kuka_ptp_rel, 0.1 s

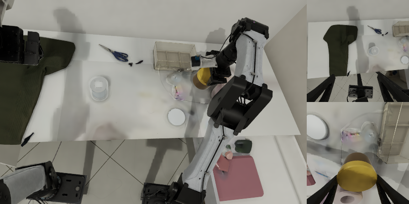R joints -14 137 137 -88 -7 -113, 459 -289 127, 6 11 -99, 98 16 7, 81. L joints 19 74 97 -84 8 10, 261 267 323, 50 3 -87, 10 -99 3, 93. Camera -5 -5 699, 46 -12 -88, 10 -98 18

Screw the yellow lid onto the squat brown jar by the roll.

R: PTP_REL {A1 -0.12, A2 -0.43, A3 -2.91, A4 2.51, A5 0.25, A6 -0.31}
R: GRIP(41.2)
L: PTP_REL {A1 0.03, A2 -0.14, A3 -0.12, A4 0.11, A5 -0.04, A6 0.02}
L: GRIP(94.6)
